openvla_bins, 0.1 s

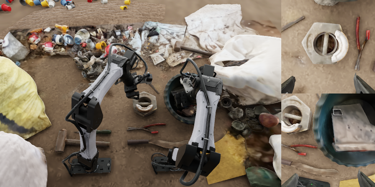R 214 38 766, -11 25 96, 97 -19 16, 91. L -24 -15 863, 35 50 79, 10 82 -56, 91. Camera 901, 2 -55 -83

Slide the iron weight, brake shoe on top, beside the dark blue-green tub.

128 128 128 128 128 128 255 128 129 128 128 128 128 255
